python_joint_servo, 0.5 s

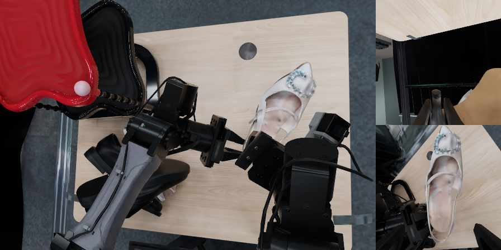R joints -5 77 90 -72 -17 37, 311 -153 294, 51 26 -82, -46 -72 -52, 92. L joints -20 109 89 -59 60 -96, 313 -88 189, -22 -84 -50, 95 -30 9, 18. Camera 300 -199 867, 9 34 -94, 3 -94 -34
right.servo_j([-0.081, 1.336, 1.570, -1.256, -0.297, 0.651])
right.gripper.move(0.092)
left.servo_j([-0.349, 1.899, 1.549, -1.026, 1.055, -1.677])
left.gripper.move(0.018)

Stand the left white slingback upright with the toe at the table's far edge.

right.servo_j([-0.106, 1.303, 1.426, -1.078, -0.333, 0.641])
left.servo_j([-0.349, 1.898, 1.549, -1.026, 1.055, -1.677])
left.gripper.move(0.000)
